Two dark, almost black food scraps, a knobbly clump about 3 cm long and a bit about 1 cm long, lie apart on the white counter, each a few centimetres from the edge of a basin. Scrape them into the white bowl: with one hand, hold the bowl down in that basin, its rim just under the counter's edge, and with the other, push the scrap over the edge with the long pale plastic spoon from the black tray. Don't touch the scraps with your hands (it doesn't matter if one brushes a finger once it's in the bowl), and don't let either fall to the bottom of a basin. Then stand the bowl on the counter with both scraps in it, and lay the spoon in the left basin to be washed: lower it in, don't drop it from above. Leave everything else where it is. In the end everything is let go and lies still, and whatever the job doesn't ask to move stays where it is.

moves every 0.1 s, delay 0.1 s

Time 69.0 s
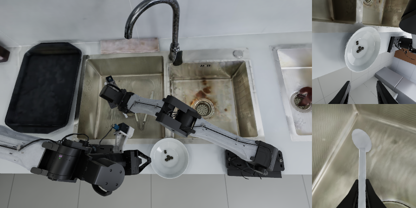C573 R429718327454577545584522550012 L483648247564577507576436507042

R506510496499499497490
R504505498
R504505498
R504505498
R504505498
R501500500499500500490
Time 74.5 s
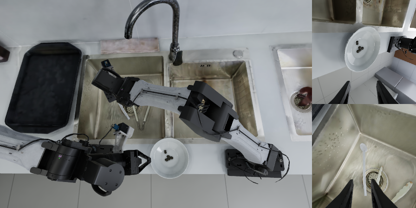C573 R442673321456579544585519550030 L483648247564577507576436507042

done
